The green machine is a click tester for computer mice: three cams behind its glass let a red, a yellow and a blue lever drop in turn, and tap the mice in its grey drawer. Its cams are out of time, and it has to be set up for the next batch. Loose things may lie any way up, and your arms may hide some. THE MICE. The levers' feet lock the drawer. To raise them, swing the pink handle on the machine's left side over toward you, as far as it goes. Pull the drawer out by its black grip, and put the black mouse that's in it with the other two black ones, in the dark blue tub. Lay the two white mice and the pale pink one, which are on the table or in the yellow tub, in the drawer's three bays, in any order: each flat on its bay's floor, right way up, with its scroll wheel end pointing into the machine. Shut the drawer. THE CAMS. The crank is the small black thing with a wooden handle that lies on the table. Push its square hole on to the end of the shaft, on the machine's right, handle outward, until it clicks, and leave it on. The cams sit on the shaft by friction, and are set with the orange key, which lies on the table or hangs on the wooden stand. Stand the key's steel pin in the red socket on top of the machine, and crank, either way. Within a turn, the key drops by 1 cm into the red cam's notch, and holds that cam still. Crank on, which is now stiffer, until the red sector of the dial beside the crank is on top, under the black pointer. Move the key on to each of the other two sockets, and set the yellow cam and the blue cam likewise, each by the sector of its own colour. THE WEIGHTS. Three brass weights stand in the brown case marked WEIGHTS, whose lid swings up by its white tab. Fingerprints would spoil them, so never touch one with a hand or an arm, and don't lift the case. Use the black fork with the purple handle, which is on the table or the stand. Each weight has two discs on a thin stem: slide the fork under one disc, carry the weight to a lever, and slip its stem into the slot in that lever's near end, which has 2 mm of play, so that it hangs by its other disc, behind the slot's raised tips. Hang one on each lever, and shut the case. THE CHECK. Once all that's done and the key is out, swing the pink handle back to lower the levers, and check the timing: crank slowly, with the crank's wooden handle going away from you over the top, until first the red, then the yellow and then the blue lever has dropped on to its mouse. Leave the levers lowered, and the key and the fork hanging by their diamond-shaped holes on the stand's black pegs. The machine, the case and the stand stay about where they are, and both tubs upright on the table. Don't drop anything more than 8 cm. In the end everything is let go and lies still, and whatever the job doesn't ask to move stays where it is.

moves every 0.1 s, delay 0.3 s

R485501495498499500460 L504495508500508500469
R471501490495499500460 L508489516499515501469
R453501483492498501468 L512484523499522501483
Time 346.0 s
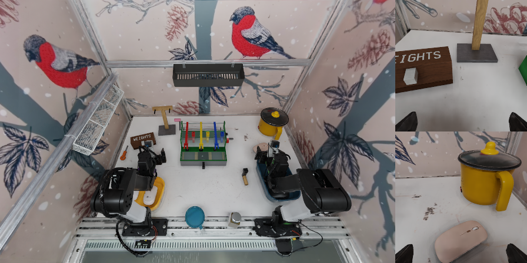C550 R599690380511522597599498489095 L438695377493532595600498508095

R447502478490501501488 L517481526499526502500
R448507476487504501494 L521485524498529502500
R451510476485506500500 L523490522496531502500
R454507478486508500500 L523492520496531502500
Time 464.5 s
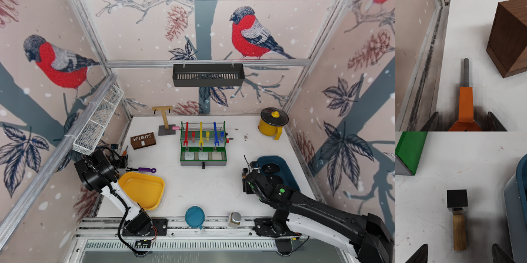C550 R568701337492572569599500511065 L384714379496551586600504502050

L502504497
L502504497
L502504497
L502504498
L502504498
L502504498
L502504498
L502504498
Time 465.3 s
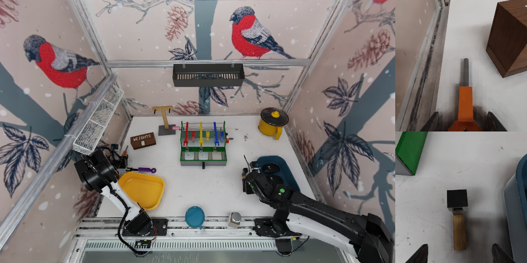C550 R568701337493572569599500511065 L384714378496550586600505502050

L502504498
L502503498
L502503498
L501503498
L502503498
L502503498
L502503498
L502503498
L501503498
L501503498
L501503498
L502503498
L501503498
L502503498
L501503498
L501503498
L501503498
L501503498
L501503498
L501503498
L501503498
L501503498499500499494
L501503499499500499494
L500503499499499499488
L499503499499499500488
L498502499499498500488
L496502499499498501488
L496502499499498501488
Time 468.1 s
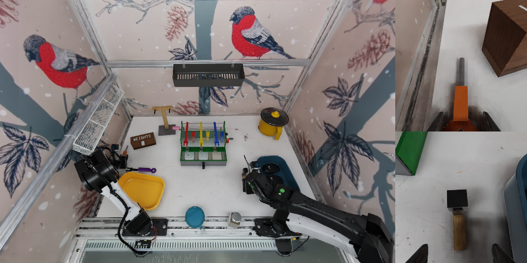C550 R568701337493572569599500511065 L386714378499550587600502499035

L496502499499498501488
L496502499499498501494
L496502499499498501494
L496502499499498501494
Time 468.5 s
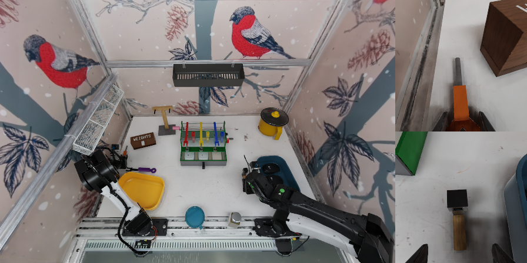C550 R568701337493572569599500511065 L386714378500550587600502499032

L496502499499498501504
L496502499
L496502499
L503489499
L509477499
L528463495499499501500
L543452493500502502500
L550447481502509503500
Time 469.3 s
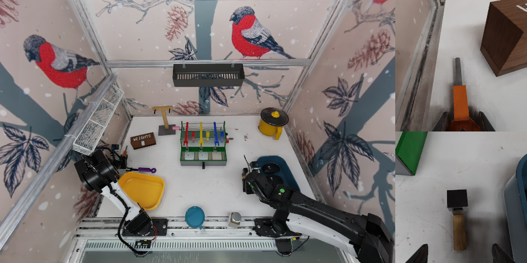C550 R568701337493572569599500511065 L386714377498552585600502501032

L544448469503513505500
L540456456501517504500
L545462451500521503500
L549466449500524503500
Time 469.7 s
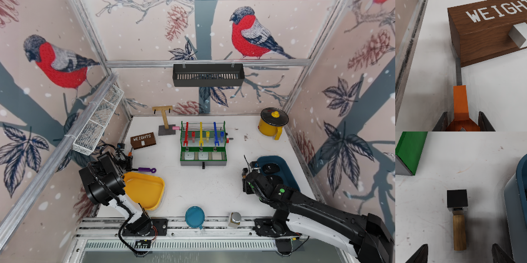C550 R568701337493572569599500511065 L401703367501559581600503497032

L553468447499527502500
L551473456499530501500
L548476465500533499500
L542475478503535499500
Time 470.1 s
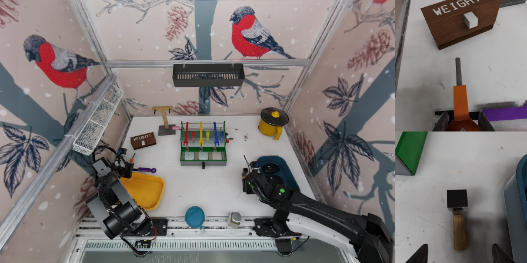C550 R568701337493572569599500511065 L411696351510564576598505483032

L537473486505535499500
L533476496507534498500
L529478503509533497500
L526480514512532496500
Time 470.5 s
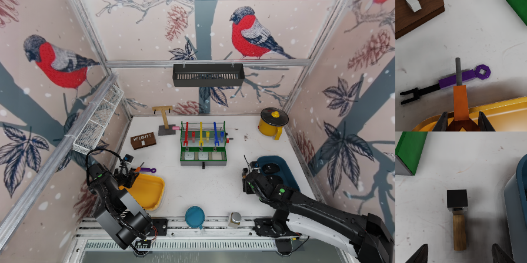C550 R568701337493572569599500511065 L422695340532570564590498456032

L524482522513532495500
L521486540515529495500
L518490554516525494500
L515495569517520493500
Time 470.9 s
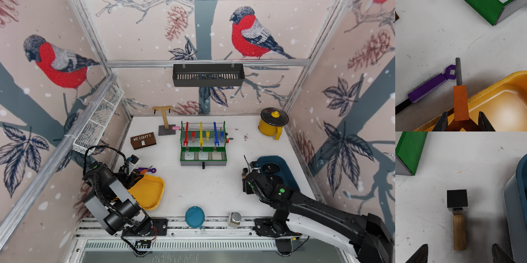C550 R568701337493572569599500511065 L429695339554569548571492431032

L511497580517516493500
L509498586518513492500
L510497588518512492500
L509504572516509492500
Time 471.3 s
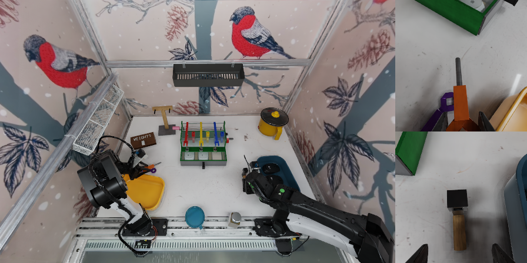C550 R568701337493572569599500511065 L435700354570564533551489414032

L509511557514506492500
L507513535512503493500
L505511525512502494500
L504504520513501496500
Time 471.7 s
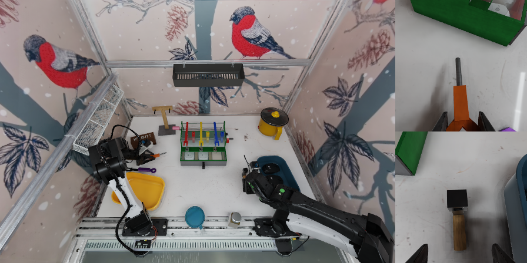C550 R568701337493572569599500511065 L436708374576559527539492408032

L504501519513501497500
L503500516511501498500
L503500514509501499500
L502499512508501500500
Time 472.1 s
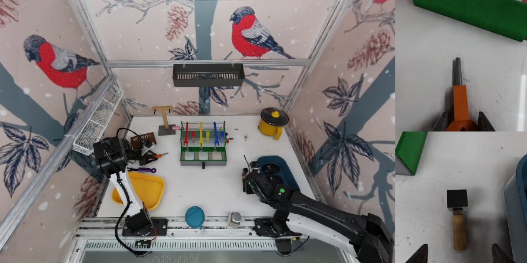C550 R568701337493572569599500511065 L436713377578555529539493408033

L502499511507501500500
L502499510506501500500
L502499510506501500500
L502499510506501500500
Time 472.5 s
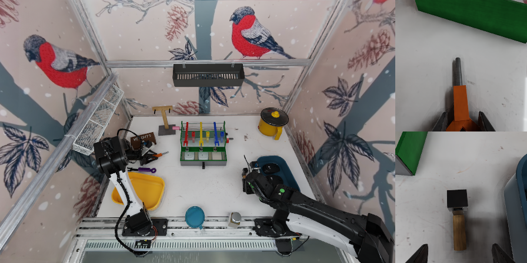C550 R568701337493572569599500511065 L437714378579553530539494408033

L502499510506501500500
L502499510506501500500
L502499510506501501500
L502499510506501501500
L502499509505501501500
L501499507505501500500
L501499507504501500500
L501499507504501500500
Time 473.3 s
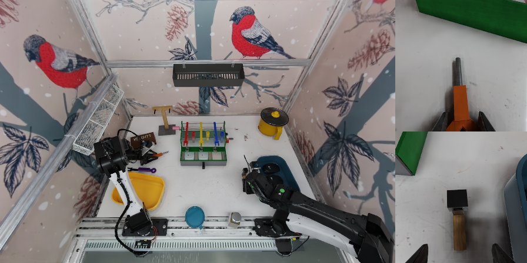C550 R568701337493572569599500511065 L437714379579553531538496408033

L501498506504500500500
L501498506503500501500
L501499506503500501500
L501498506503500501500
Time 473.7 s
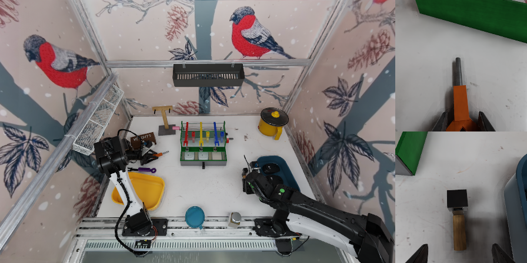C550 R568701337493572569599500511065 L437714379580552531538497408033

L501498506503501501500
L501498506503501501500
L501498506503500501500
L501498506503500501500
L501498506503500501500
L501498506503501501500
L501498506503501501500
L501498506503500501500
L501498506
L501498506
L501498506503501501500
L501498506503501501500
L501498505
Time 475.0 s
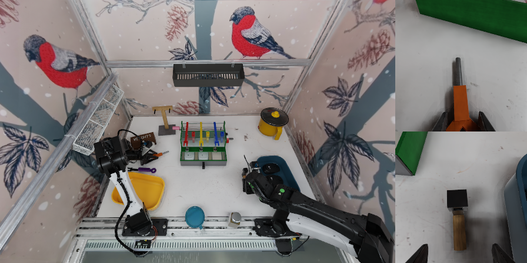C550 R568701337493572569599500511065 L437714379580552531538497408033

L501498505
L501498505
L501498505
L501498505
L500498505
L500498504
L499498503
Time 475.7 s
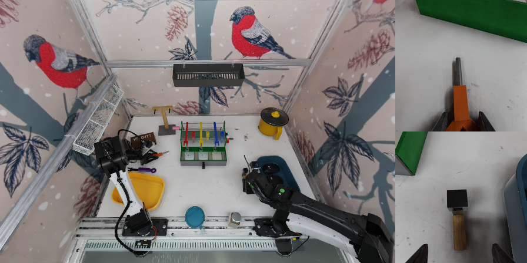C550 R568701337493572569599500511065 L437714379579552532538498408033

L499498503
L499498503
L499498503
L499498502
